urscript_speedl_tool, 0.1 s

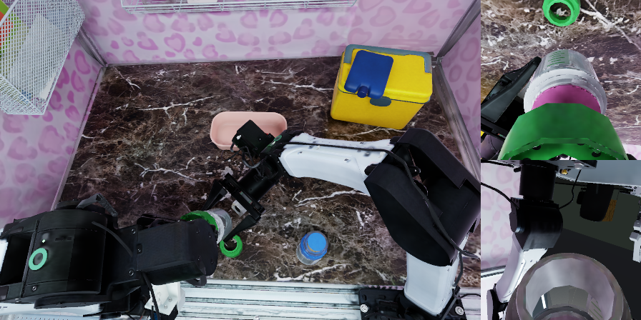R -93 550 145, -72 18 -67, 69 15 -71, 66. L -115 465 108, 22 89 41, -97 13 22, 68. Camera 699, -7 88 46, 100 8 0

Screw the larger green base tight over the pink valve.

speedl(in_tool([0.000, 0.000, 0.000, 0.00, 0.00, 0.00]), a=5) # right
rq_move(188) # right
speedl(in_tool([0.008, 0.001, -0.049, -0.01, 0.02, -0.50]), a=5) # left
rq_move(181) # left
